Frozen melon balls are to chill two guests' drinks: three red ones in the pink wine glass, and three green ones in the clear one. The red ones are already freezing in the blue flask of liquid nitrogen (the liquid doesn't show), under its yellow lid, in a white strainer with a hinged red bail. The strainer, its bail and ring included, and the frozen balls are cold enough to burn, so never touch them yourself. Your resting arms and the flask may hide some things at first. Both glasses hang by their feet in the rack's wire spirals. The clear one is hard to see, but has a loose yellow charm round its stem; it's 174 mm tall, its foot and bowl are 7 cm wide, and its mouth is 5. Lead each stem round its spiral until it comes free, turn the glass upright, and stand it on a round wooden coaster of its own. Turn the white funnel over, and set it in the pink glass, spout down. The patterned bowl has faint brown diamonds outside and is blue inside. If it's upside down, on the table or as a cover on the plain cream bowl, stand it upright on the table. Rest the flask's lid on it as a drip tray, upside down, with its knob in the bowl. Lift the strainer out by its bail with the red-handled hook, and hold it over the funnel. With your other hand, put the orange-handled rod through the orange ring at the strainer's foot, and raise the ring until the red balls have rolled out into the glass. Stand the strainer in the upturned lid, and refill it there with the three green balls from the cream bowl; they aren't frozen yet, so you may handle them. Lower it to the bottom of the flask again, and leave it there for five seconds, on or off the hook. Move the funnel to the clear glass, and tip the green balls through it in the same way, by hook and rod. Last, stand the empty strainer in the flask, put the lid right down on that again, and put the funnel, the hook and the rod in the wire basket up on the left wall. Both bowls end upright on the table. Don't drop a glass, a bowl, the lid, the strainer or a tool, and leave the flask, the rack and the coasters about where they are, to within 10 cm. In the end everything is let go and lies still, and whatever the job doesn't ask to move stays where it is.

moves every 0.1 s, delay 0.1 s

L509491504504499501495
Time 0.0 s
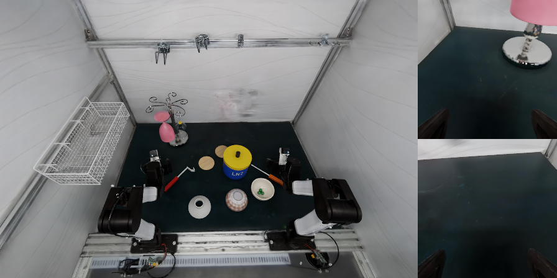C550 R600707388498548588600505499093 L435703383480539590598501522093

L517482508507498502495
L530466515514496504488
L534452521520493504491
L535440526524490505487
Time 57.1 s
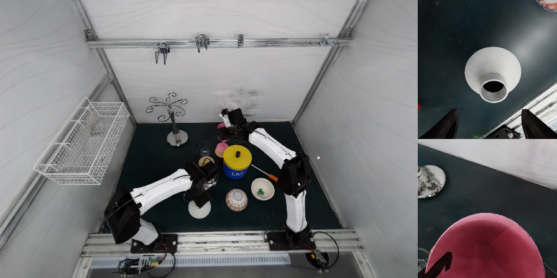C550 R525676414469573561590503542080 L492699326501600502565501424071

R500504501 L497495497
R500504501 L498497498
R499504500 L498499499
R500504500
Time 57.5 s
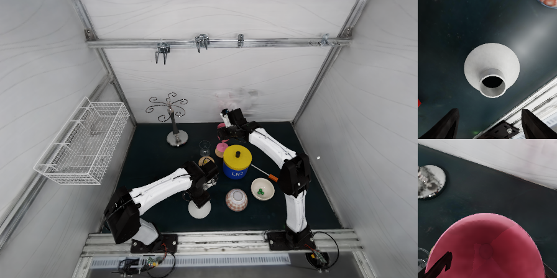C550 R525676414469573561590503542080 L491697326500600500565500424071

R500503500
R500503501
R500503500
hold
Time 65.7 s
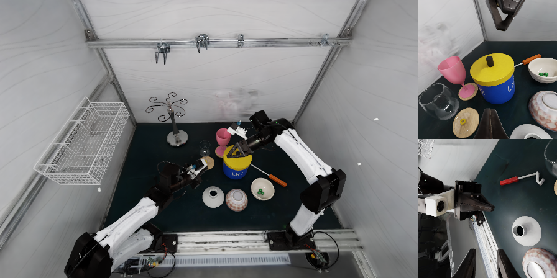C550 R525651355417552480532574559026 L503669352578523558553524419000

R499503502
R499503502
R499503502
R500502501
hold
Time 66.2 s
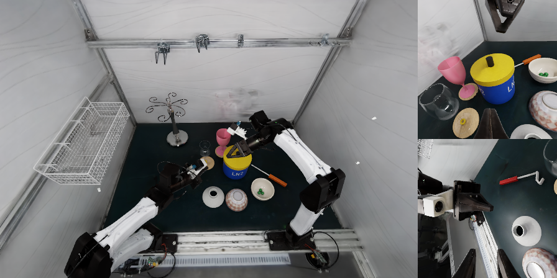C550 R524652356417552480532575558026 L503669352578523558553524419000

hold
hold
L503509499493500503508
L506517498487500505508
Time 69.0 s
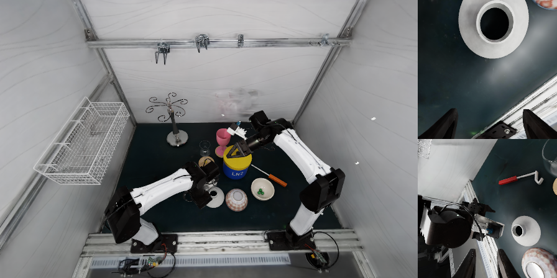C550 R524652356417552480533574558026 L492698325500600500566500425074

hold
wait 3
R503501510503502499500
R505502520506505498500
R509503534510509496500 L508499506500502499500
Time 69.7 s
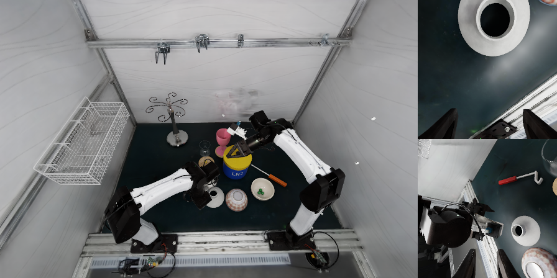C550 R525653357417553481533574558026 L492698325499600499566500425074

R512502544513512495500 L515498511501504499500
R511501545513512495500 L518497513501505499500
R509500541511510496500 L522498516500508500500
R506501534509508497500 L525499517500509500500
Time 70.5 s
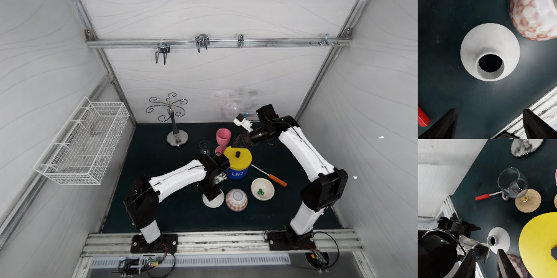C550 R531653372419559504548561563026 L504697335501600500558500419074

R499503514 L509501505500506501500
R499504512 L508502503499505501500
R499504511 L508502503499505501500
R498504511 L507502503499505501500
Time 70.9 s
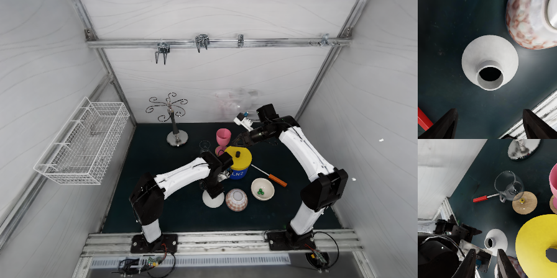C550 R531652373420559505548560563026 L507697337501600501556500417074

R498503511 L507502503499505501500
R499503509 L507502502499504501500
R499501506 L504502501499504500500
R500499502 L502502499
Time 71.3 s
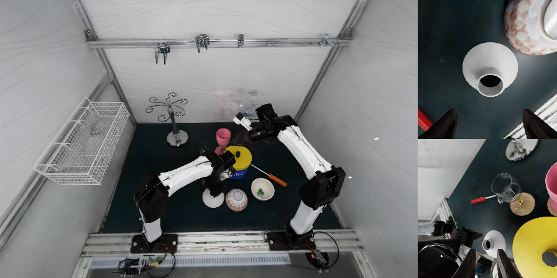C550 R531654375420560506549560563026 L510698338501600500553500415074

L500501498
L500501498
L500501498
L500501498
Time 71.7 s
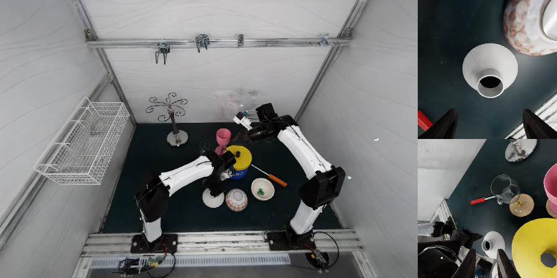C550 R531653376420560506549560563026 L510698338501600500552500415074

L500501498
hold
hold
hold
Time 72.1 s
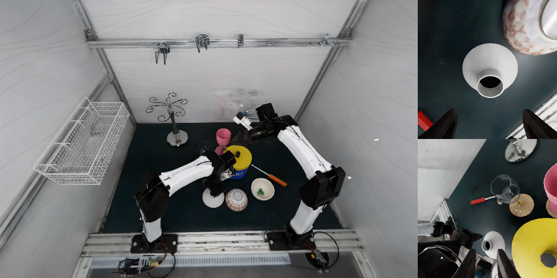C550 R531653376420560506549560563026 L510698338501600500552500414074

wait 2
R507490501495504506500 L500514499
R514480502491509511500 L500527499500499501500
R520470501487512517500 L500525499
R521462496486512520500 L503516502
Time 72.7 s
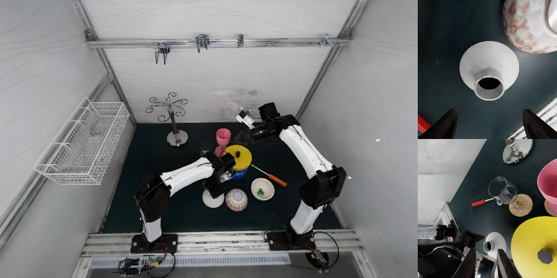C550 R534652378418557509551565557026 L509702337499600499551500414074

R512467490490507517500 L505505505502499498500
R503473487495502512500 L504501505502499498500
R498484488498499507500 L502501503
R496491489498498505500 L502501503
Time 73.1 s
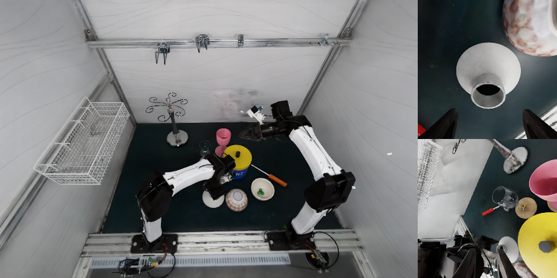C550 R539645379413547513547576545026 L509704337499600499551500414074

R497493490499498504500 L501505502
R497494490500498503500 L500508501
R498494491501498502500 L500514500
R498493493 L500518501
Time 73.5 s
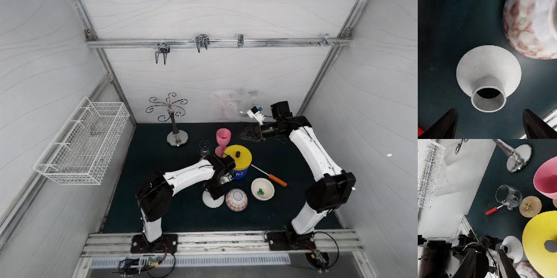C550 R539644378412545512545578543026 L509706337500600500551500414074

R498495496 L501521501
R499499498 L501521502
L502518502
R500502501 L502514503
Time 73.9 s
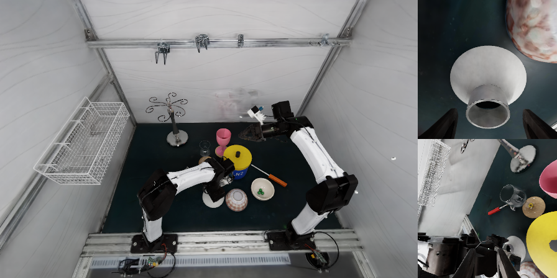C550 R538643377411544512544578545026 L509712337499600499551500414074

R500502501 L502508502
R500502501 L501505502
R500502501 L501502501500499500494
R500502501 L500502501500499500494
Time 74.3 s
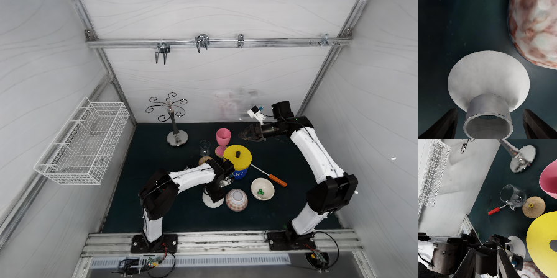C550 R538643377411544512544578545026 L510714338500600500551500414072

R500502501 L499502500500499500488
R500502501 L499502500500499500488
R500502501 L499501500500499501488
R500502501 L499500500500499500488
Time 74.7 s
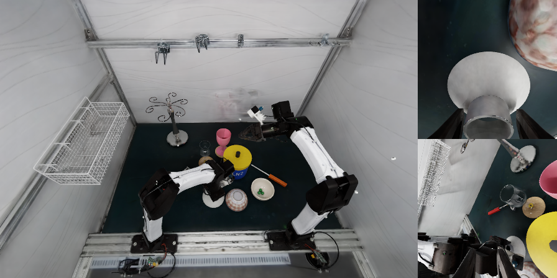C550 R538643377411544512544578545026 L510714338500600500551500414056

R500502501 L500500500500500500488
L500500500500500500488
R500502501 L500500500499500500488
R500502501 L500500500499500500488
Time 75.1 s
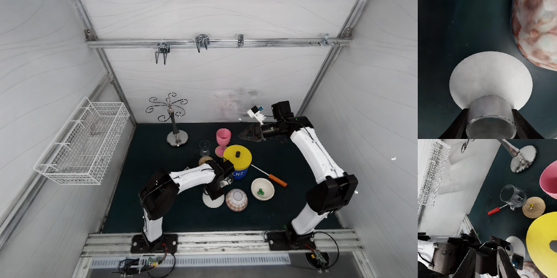C550 R538643377411544512544577546026 L510714338500600501552501414045

L500501500499500500488
L500501499500500500494
L500501499500500500494
L501489500500500499494
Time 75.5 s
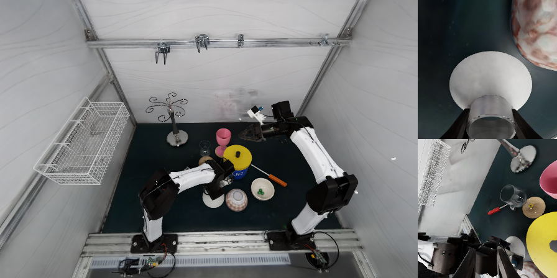C550 R538643377411544512544577546026 L510714338500600501552501414044

L501476501501500498504
L500461502501498494500
L499447504501497489500
L497448505502494478500
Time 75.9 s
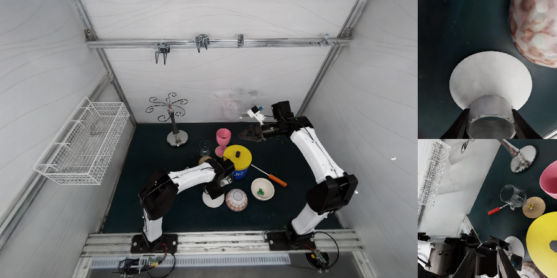C550 R538643377411544512544577546026 L510709338501600500552499415044

L494452507503491469500
L496457511503489464500
L502459516503490462500
L514452529504490459500
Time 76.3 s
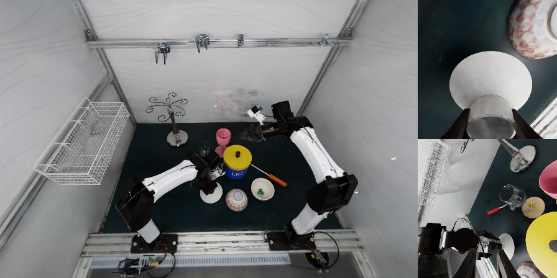C550 R538643377411544512544577545026 L505699340524597502561487422044

L518444537505490457500
L522438545506491457500
L524434550507492458500
L525431552507493460500
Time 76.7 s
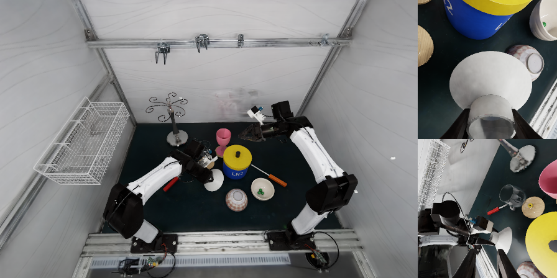C550 R538643377411544512544577545026 L506688353558581510564462433044

L526427554508493460500
L524427555508493460500
L521427553508493461500
L519430547508494465500
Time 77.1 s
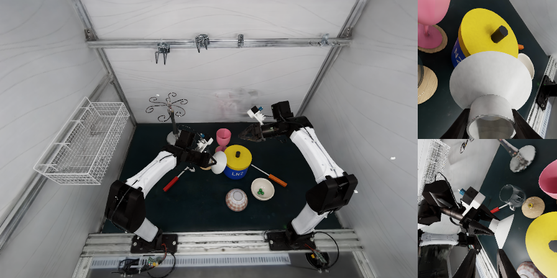C550 R538643377411544512544577545026 L511674368579558520557443440044

L517432542509495469500
L513443528510498477500
L509454517510500484500
L505463509509501490500
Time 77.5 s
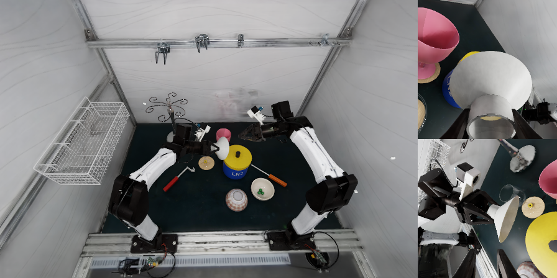C550 R538643377411544512544577545026 L515665378588540526548433443044

L503469506509501493500
L502472505509501494500
L502473505509501495500
L501476504508501496500
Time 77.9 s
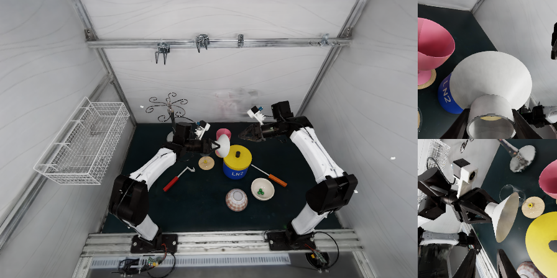C550 R538643377411544512544577545026 L515662379589536527545432442044

L500481503507501497500
L499489500504501498500
L499495498
L499498498
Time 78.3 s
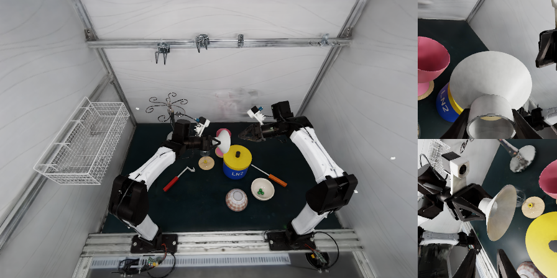C550 R538643377411544512544577545026 L516658380590532528543434438044

L499498498
L499499498
L499499498
hold
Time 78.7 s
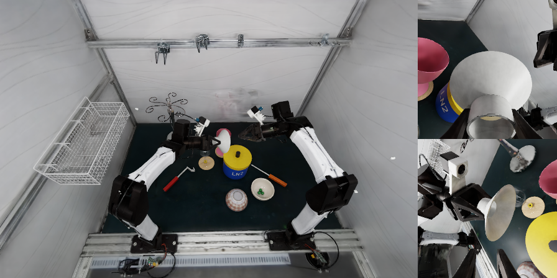C550 R538643377411544512544577545026 L515657380591532528542434438044

hold
L500503500
L500504500
L500503500
L500503500
L500503500
L500503500
L500503500
L500503500
L500503500
R490503499 L500503500
R479506497500499501500 L500503500
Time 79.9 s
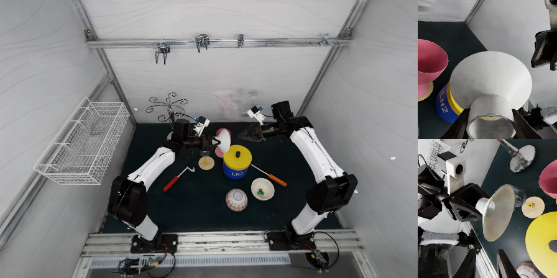C550 R538643377411544511544577545026 L515657379591532528542435437044

R481504498 L500503500
R490497501 L500502500
R500490505504502501500 L500502500
R502491504504502501500 L500502500
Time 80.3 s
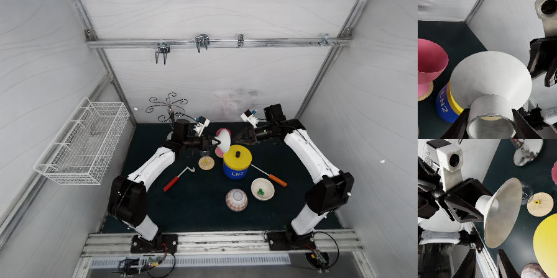C550 R532647375411545507543579544026 L515657379591532528542434437044

R503492504504502501500 L500502500
R503491504504502501500
R499494503503501501500
R495497501
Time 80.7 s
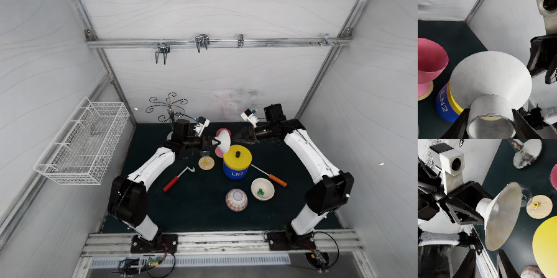C550 R532646376411544509543578545026 L515657379591532528542434438044

R489505503500501500500
R486512505
R487511503
R485512504499500499500
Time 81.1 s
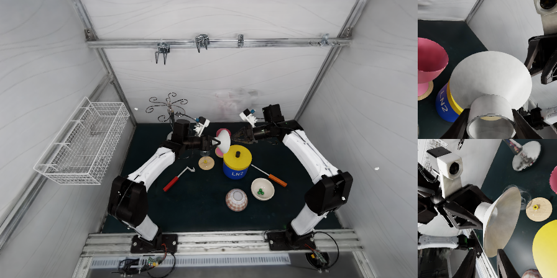C550 R530648377411544510544578544026 L515657379591532528542434438044

R486511506
R486513505
R487514505
R489514505
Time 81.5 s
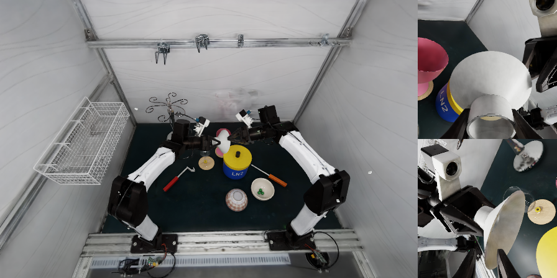C550 R526649378411544510544578545026 L515657379591532528542434438044

R493504501500500500500
R496496497502500501500
R498495497501500501495
R498496497501500500495
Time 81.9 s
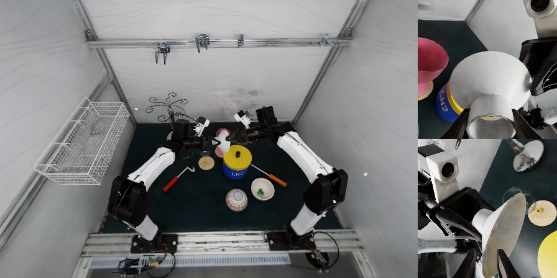C550 R525650378411544511544578544024 L515657379591532528542434438044

R498495496501499500495
R498495496502499500495
R498495496502499500495
R498495496502499500495
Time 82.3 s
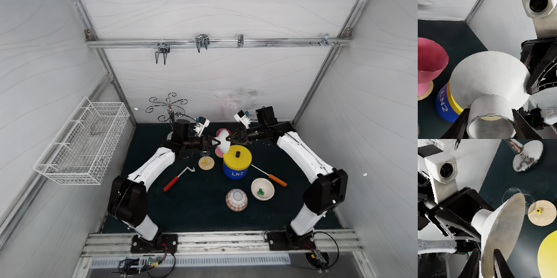C550 R525650378411544511544578544017 L515657379591532528542434438044

R499495497502499500495
R500495498502499501495
R501495498502500501495
R501495498501500501495
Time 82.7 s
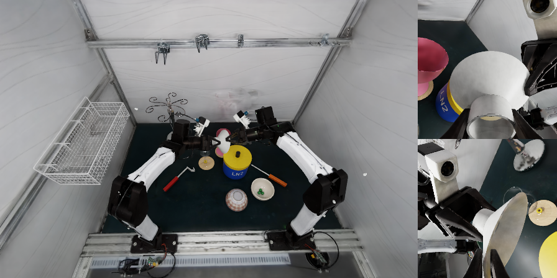C550 R524650378411544511544578545009 L515657379590532528543434438044

R500497499501500500495
R500499499500499501495
R499498499
R499498499
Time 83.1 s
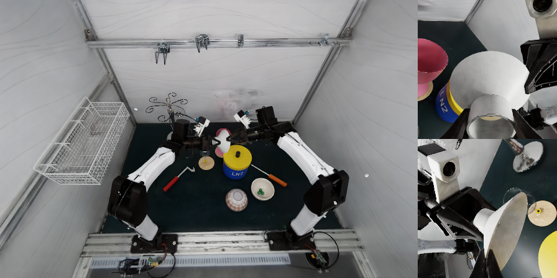C550 R525649378411544512544577545003 L515657379591532528542434437044

hold
R499499499500499501508
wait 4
L500501500500499501521
L500501500500499501521
L501500499500500500515
R501501502 L501499499
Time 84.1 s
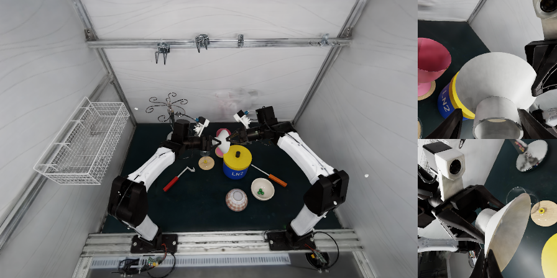C550 R524649377410543510542578546003 L515658380590533529544435438064

R501501502 L501498498
R501501502 L501498498
R501501502 L501498498500501499507
R501501502 L501499499500501499507
R501501502 L501498499500501499505
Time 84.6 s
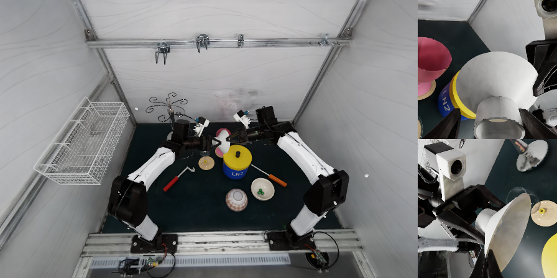C550 R524649377410543510542578546003 L515658380590533529544435439069

R501501502 L501497499
R501501502 L501497499
R501501502 L501497499
R501501502 L492494495
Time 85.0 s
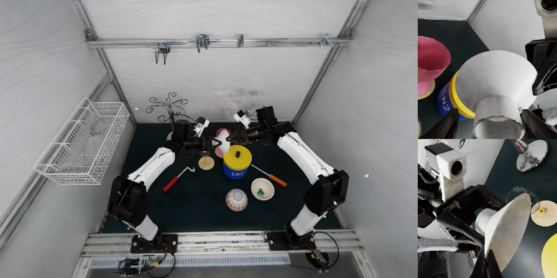C550 R524649377410543510543578546003 L515658380590533529544434438071

L484490491501501500500
L472487487
L462483484
R501501501507499497500 L465485486
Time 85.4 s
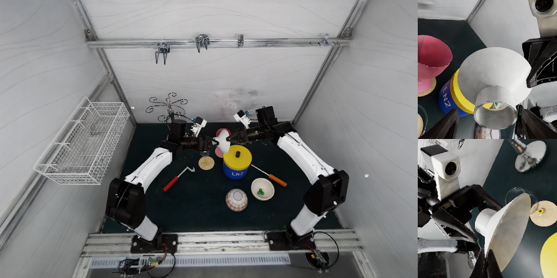C550 R524649377411543511543578546003 L509655378590532529543434438071

R501502501513497494500 L473490488
R503503501523495490500 L486497491
R503503500530492486500 L494499493
R504502499534490483500 L497496495
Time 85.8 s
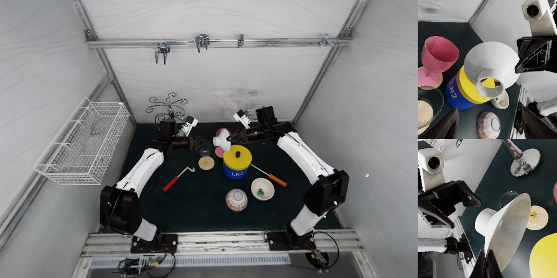C550 R525651379414548516547566559003 L502654376590532528543434438071

R506501498536488482500 L498495496
R508501499536488480500 L498495497
R509501499536487479500 L498494498
R509501499536486478500 L498494499
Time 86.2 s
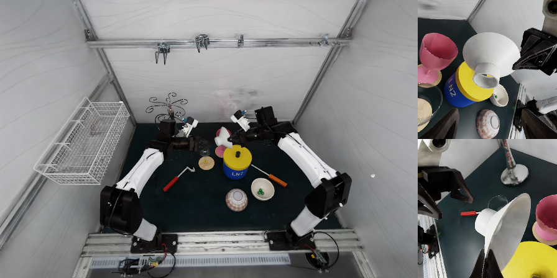C550 R527651379420555523548537580003 L502654376590533527543434438071

R510501499535485477500 L498493499
R511501499534484476500 L498493500
R512501499533484475500 L499495499
R511503503532484474500 L500497500
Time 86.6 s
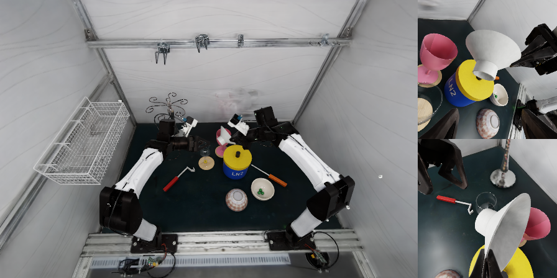C550 R529652379429563533537493593003 L502653375590532528543435438071

R511505507531485473500
R508508515530486472500
R506511521530487471500
R503517531530489471500
